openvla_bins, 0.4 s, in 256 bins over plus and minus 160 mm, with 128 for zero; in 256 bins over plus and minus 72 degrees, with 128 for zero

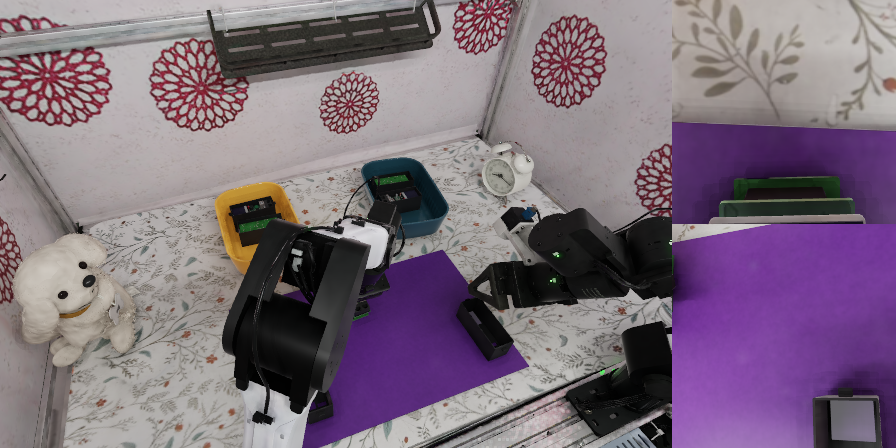R 254 105 640, -47 23 85, 88 1 48, 68. L 27 138 769, -15 46 88, 94 -22 27, 35. Camera 651, 0 -72 -69

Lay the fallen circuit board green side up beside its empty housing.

98 109 126 112 97 152 233 140 72 82 151 144 114 0
